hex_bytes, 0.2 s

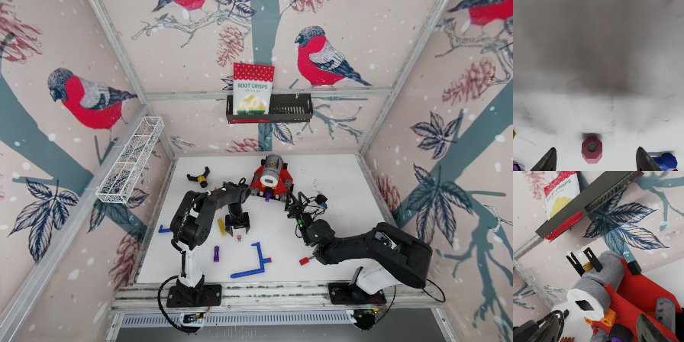R 137 670 438, -23 -14 96, 79 55 27, 60. L -98 871 367, 5 95 -32, 99 -1 13, 59. Camera 897, -2 77 64, 100 2 0

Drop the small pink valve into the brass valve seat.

80080080080080080059B7F87FF8337FE8037F85BB
